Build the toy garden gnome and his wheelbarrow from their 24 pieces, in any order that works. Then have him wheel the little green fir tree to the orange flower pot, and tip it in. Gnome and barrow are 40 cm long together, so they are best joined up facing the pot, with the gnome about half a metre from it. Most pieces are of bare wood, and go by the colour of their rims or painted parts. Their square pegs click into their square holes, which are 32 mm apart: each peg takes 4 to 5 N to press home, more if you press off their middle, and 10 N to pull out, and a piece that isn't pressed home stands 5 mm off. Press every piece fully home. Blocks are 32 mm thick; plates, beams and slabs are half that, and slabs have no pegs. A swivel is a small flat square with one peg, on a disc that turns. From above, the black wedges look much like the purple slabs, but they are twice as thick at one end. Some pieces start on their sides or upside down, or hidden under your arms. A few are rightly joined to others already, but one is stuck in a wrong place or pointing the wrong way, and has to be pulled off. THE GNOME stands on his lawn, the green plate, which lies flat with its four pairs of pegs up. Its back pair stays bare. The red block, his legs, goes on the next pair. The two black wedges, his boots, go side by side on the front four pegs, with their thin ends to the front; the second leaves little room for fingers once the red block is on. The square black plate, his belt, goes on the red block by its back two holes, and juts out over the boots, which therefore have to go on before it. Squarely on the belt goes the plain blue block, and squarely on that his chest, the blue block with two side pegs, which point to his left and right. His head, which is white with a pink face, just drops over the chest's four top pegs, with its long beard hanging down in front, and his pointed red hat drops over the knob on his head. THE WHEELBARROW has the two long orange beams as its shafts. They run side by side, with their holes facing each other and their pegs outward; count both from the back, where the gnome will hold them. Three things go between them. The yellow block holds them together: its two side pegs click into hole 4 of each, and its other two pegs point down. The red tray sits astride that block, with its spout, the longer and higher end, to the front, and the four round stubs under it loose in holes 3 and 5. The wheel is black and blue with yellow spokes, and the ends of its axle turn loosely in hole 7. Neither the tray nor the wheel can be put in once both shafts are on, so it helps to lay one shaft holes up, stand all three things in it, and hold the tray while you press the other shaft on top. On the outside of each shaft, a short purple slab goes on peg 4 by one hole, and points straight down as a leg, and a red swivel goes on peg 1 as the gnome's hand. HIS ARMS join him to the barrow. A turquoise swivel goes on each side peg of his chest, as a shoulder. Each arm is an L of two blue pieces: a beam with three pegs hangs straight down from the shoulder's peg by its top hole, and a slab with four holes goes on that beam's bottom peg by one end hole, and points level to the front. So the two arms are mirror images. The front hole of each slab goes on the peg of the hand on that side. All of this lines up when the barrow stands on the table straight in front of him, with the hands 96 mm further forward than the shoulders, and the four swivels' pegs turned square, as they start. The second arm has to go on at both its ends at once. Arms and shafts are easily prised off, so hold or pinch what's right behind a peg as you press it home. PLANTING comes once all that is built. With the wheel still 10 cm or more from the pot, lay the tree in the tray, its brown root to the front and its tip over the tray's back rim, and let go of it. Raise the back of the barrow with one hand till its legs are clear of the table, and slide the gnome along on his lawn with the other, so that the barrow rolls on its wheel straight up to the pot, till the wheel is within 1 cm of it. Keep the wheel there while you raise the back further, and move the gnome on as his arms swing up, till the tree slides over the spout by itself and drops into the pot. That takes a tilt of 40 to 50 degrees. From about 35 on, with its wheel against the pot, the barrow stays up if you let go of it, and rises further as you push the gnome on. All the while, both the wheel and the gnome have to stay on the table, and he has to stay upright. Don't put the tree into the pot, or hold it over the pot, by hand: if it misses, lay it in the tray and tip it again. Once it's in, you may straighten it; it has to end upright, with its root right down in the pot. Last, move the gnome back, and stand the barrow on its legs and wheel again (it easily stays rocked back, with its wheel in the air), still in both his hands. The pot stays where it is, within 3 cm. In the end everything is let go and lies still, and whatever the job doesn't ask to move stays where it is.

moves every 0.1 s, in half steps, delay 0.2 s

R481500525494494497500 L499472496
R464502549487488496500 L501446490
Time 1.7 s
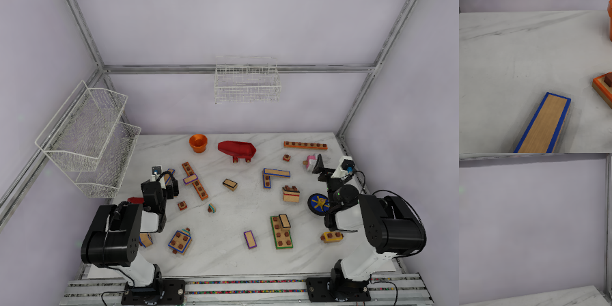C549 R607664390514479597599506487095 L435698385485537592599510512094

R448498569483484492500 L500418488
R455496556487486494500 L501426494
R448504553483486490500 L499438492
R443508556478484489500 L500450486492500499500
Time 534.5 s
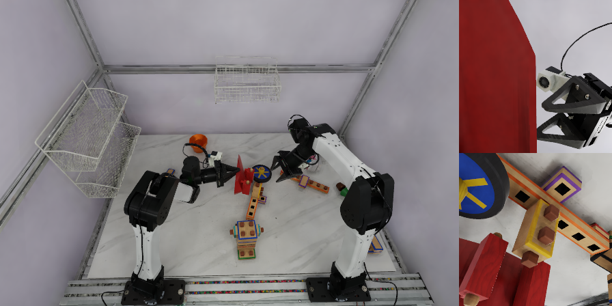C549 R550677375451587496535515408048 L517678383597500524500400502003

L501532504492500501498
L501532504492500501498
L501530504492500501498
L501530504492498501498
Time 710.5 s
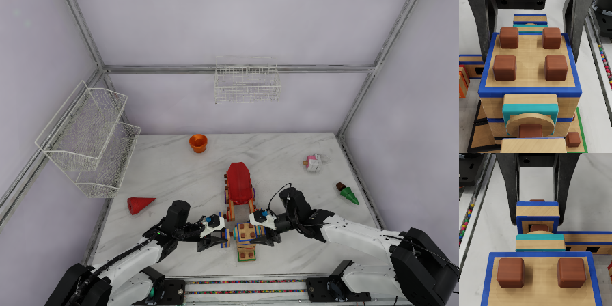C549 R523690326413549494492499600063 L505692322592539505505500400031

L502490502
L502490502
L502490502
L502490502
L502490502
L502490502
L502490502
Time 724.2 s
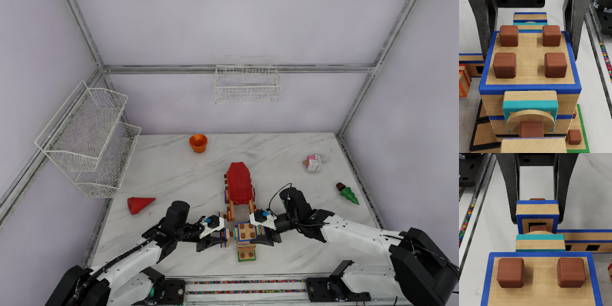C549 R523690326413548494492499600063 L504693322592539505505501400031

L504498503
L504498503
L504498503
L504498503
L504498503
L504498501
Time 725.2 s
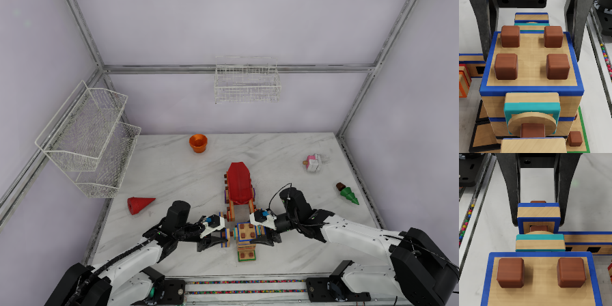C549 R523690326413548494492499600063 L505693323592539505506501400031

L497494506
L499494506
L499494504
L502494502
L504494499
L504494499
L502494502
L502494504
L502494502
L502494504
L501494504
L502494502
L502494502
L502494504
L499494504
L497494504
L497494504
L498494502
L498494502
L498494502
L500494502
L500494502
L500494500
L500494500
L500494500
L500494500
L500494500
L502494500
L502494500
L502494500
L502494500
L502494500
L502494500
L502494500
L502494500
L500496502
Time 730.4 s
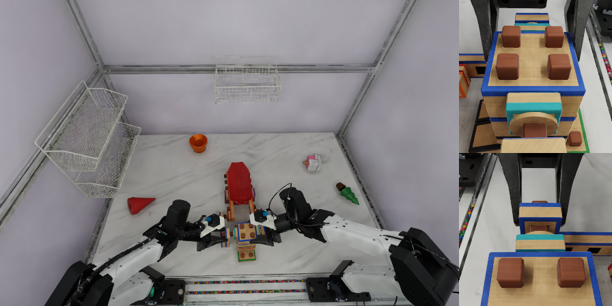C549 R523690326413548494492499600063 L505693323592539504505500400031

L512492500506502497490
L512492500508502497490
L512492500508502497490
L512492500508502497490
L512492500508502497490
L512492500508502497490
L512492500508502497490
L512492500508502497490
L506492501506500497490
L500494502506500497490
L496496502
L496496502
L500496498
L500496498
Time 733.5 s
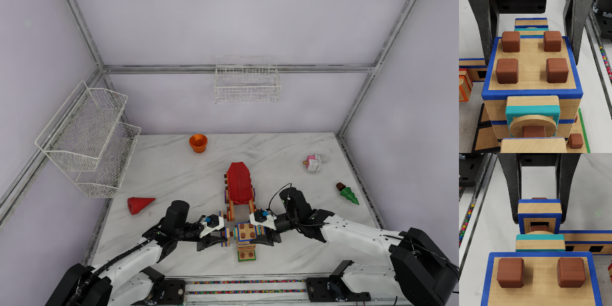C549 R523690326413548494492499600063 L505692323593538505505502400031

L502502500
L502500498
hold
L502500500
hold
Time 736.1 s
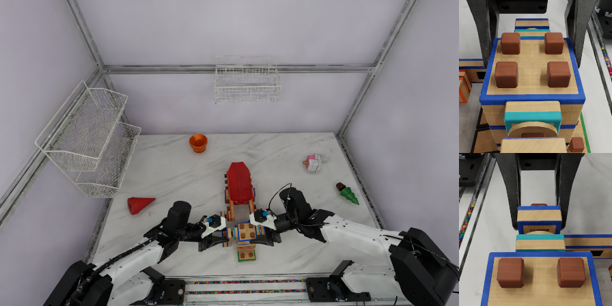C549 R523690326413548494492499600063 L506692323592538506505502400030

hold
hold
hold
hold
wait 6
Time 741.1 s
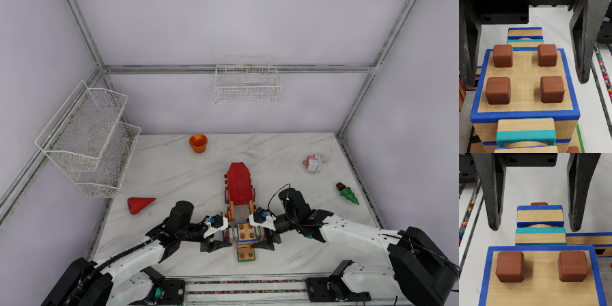C549 R523692325414550494492500600087 L508691322593537503503501400055

R498484502 L493514507497494504500
R496484502 L491514507497494504500
R496484502 L491516505497494506500
R496484502 L491518505497494506500
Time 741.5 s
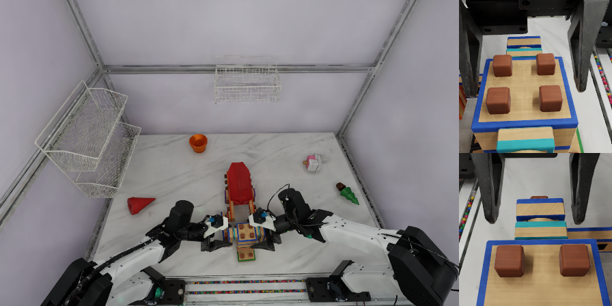C549 R523692325414551494492500600088 L508690322593536503502502400055

R496484502 L491518507497494506500
R496484502 L489518507497494506500
R504472503501500506500 L477510509495492507500
R513462506501500508500 L465502511495492509500
R529438508503498508500 L453494510495492509500
R540420513503496506500 L445492509493494511500
R545414508501492504500 L440500502489496511500
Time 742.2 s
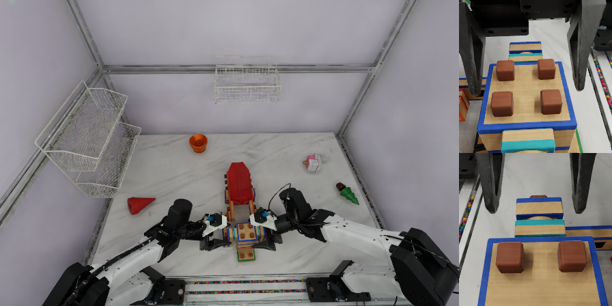C549 R525691326414551495494500600088 L507687323594535504503503400055

R541434507496488501500 L444530517488498514500
R537458505492488499500 L448558533488500514500
R528478500490488497500 L458566536487502512500
R530496512490488499460 L460576537489502509500
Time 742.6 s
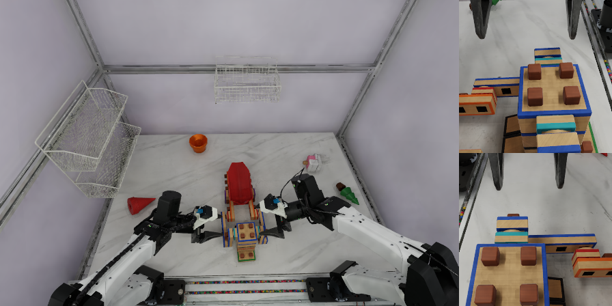C549 R531678332413549498495495600088 L500682328593535507505506400055

R533504524490488503460 L460572537495502505500
R532506530493488505460 L464560537
R534518528493488511460 L466566535500500502460
R536528526496488515461 L466566533502500500460
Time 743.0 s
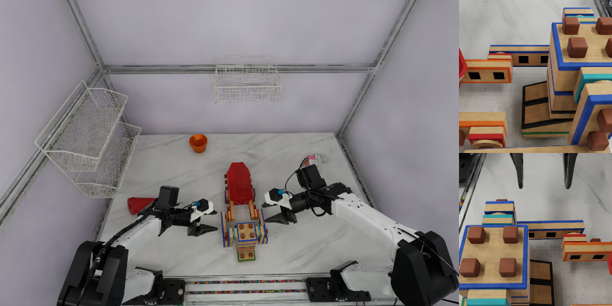C549 R536678338415552494493499600044 L495692336592539505505500400055

R538536527496492517481 L466566533502500500464
R534542526498494518500 L479560523502500500484
R529544524503494520500 L494550513
R527544523503496522500 L502542504
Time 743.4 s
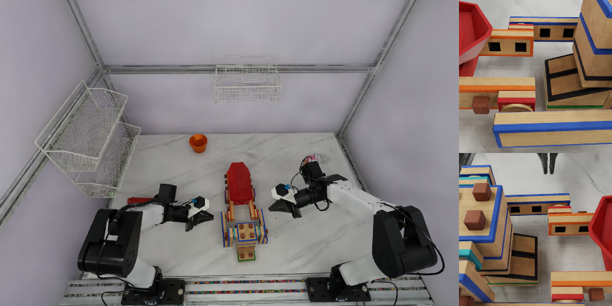C549 R543686345414550491491502600000 L491701343592538504505500400001

R523552519503498522500 L512538500
R518556516505500522500 L519534493492498501500
R513556510505500520500 L521534489488496502500
R508540503502500516500 L509534489486494502500
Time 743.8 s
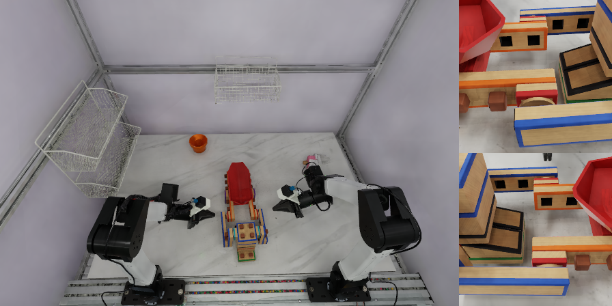C549 R548696350411544491491501600000 L493704346593536505503506400000

R490528499502500514500 L496534488486492504500
R477520495502500512500 L488534487487490506500
R473520491497500510500 L488534483485492508500
R477514491493500509500 L488534483485492508500
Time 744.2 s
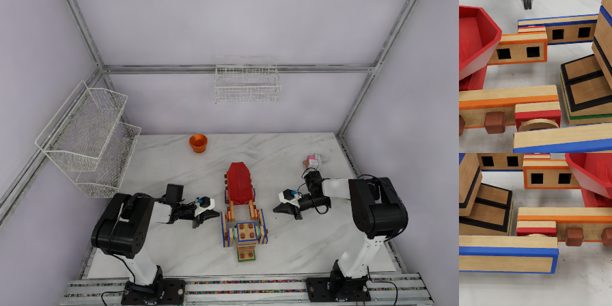C549 R549704352409541493491497600000 L497704347594534505502508400000

R477506491491500509500 L486534484485494508500
R476502489489502509500 L484534484485492508500
R476502485489502509500 L484536484483494508500
R476500485487502508500 L484536484483494508500
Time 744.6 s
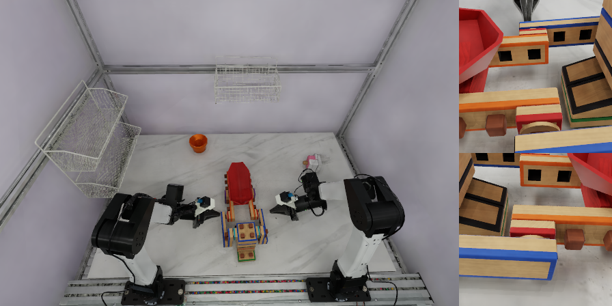C549 R547707353409541494491494599000 L497704347594533505503508400000

R476498487489502507500 L484536484485494508500
R476496489489500507500 L484536482483494508500
R480496486489500507500 L484536482483494508500
R488494487489500507500 L484536484483494508500
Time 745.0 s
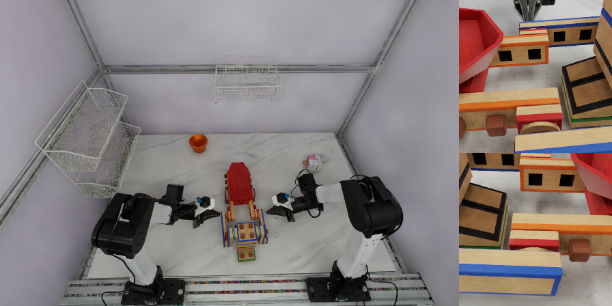C549 R543708352408540494491495599000 L497704347594533505503508400000

R492496487489502505500 L484536484483492508500
R496496484489500505500 L484536482483494508500
R496496484489500505500 L484536484485494508500
R496496484491500505500 L484536484485494508500
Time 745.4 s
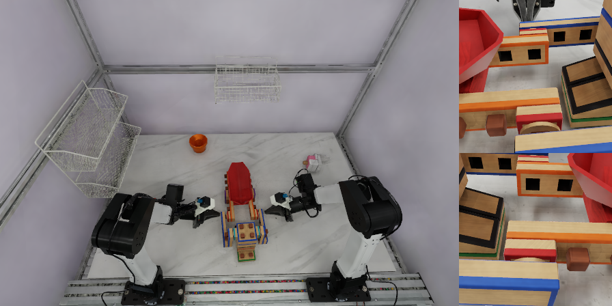C549 R542708353408539494492495600000 L497704347594533505503508400000

R496496484491500505500 L484536482483494508500
R496496484491500505500 L484536482483494508500
R496496484489498505500 L484536484483494508500
R496494482489498505500 L484536482483494508500
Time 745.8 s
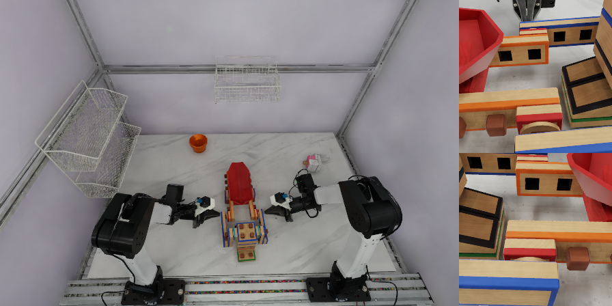C549 R542708353408539495492495600000 L497704347594533505503508400000

R496494482489498505500 L484536484483494508500
R496494484491498505500 L484536484483494508500
R496494484491498505500 L484536482483494508500
R496494484491498505500 L484536484483494508500
R496494482491498505500 L484536484483494508500
R496494484491498505500 L484536482483494508500
R496496484491498505500 L484536484485494508500
R496496484491498505500 L484534484485494508500
R496496484491500505500 L484536482483494508500
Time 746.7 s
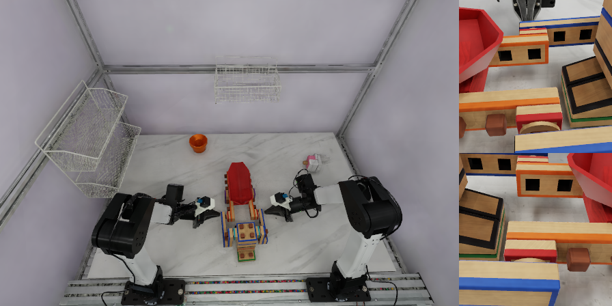C549 R542708352408539494492495600000 L497704347594533505503507400000

R496496484491500505500 L484536484485494508500
R498496486490500503500 L484536484485494508500
R496496488493498505500 L484536482483494508500
R496494488493498505500 L484536482483494508500
R496494488493498505500 L484534484485494508500
R496496488493498505500 L484534484485494508500
R497496490492498503500 L484534484485494508500
R490492487493496507500 L492530483485496506500
R484488484493494509500 L500526482487498506500
R480484482495494511500 L508522481488500504500
R480484484495494511500 L510518483492500501500
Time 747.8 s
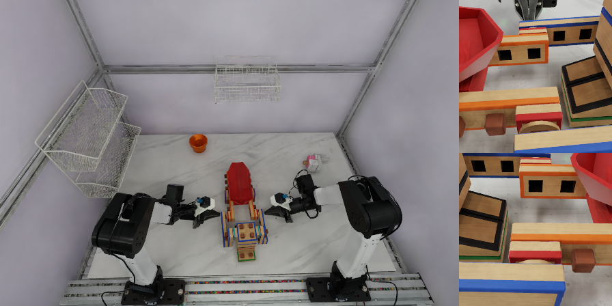C549 R541708351408538493491497600000 L497704347594533505503507400000

R482484486495496511500 L508516485492500501500
R480482486495494511500 L510514485494502501500
R478480483498492512500 L514512482494504501500
R473478481498490514500 L516510482494504499500
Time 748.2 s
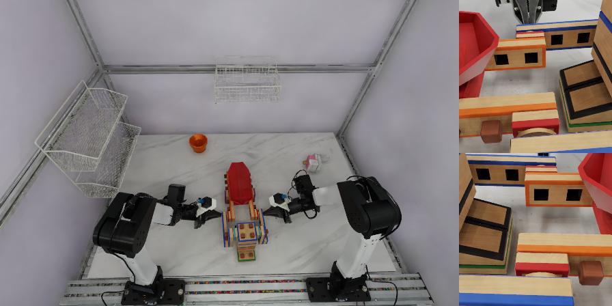C549 R540708351407537492490497600000 L499704346594533504502507400000

R475478481498490512500 L514510482494504501500
R476478483498490512500 L514510482496504501500
R476478483498490512500 L514510482496504501500
R476478483498490512500 L512510482496506501500
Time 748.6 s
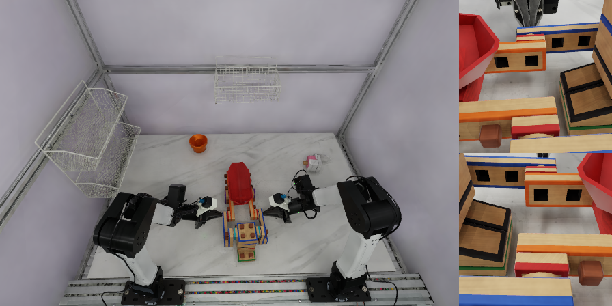C549 R540708351407537492491498600000 L499704347595532504502506400000

R476476483498490512500 L512510482496506501500
R476478483498490512500 L514510482496506501500
R476478483498490512500 L514510482496506501500
R476478483498490512500 L512510482496506501500
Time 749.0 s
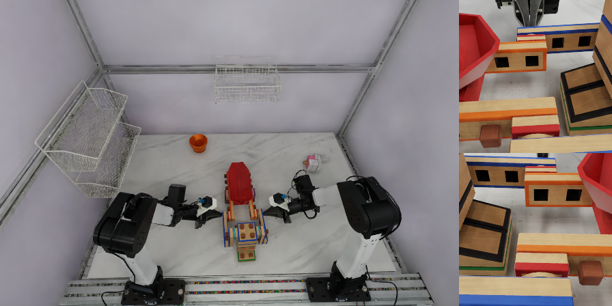C549 R540708351407537492491498600000 L499704347595532505503506400000

R484482486497494510500 L504516483494502503500
R491486489497496508500 L498520486495500505500
R497488492497498506500 L492524487493498507500
R497488492499496506500 L492524487493498507500
R501492494499498504500 L488526487491498507500
R506494497497500504500 L484530488489496509500
R510496499496502502500 L481532490489494509500
R512498500496502501500 L477532491487492510500
R512500500 L477532493487492510500
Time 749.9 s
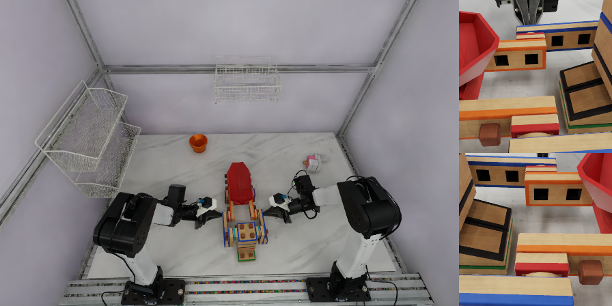C549 R540708350407537492491498600000 L499704346594533504502506400000

R510498501 L479530493487492510500
R506498501 L481528492489492509500
R504500499 L485526494491494509500
L485526494491494509500
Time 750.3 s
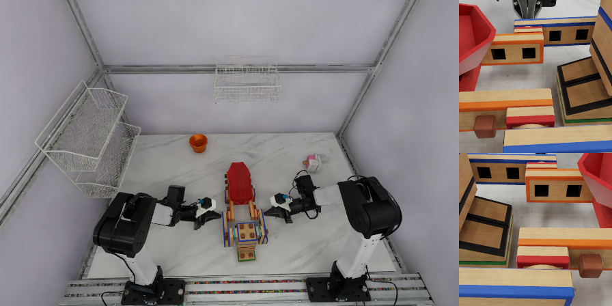C549 R541708351407537492491498600000 L498705346594534504503504400000

L485526494491494507500
L485524496493494507500
L485524496493494507500
L485524496493494507500
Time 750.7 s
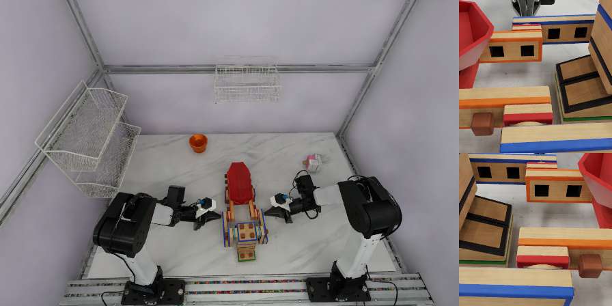C549 R541708351407537492491497600000 L498706345594534504503504400000

L485524496493494507500
L485524496493494507500
R500496500 L485524496493492507500
L487522496493494507500
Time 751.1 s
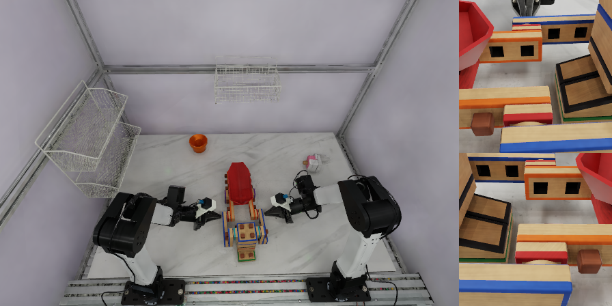C549 R542708351407537492491499600000 L498706345594534504503504400000

L491518493493496505500
L493512495495498505500
L495512495495498505500
L495510495494498503500
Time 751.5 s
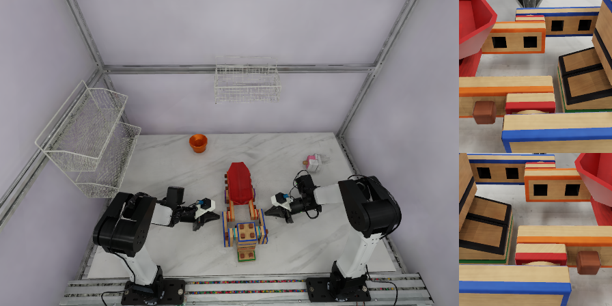C549 R542708351407536492491499600000 L497707345593536505504503400000

L496508497
L496508497
L496508497
L496508497
L496508497
L496508497
L496508497
L496508497
L498508496
L498506496
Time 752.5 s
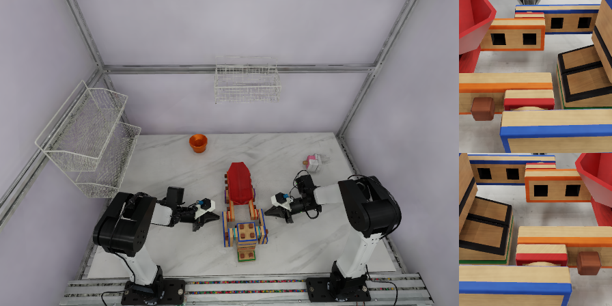C549 R542708351407536492491499600000 L496708345593536505505502400000

L499506496
L500504498
L500504498
L500504498
hold
R512494502 L488494498
R525486505 L476486499500500500500
R536474510499500492500 L466474498
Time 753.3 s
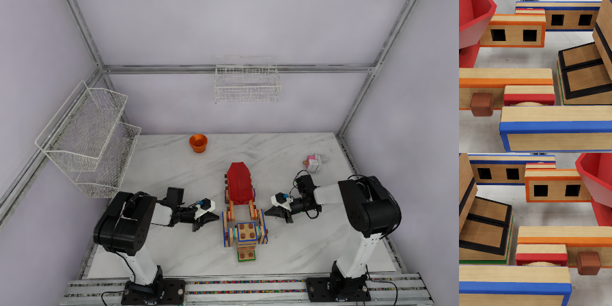C549 R542708351407536492491499600000 L496708345593537505505501400000

R539468507498498486500 L466460498506504497500
R532474512498496472500 L481460494507506495500
R528484517500496456500 L494470487505508493500
R529496524503496445500 L504480485501508494500
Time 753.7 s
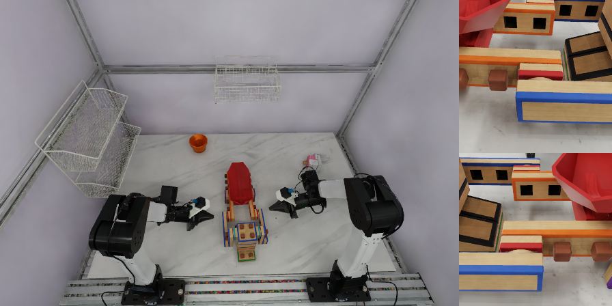C549 R547703356408539494492498600000 L490706347592539508508501400000

R536504532502500439500 L505480491503506494500
R539514535502502437540 L506480497503504494500
R543518535502504435540 L506478499505504493500
R547522538502508435529 L506478499505504493500
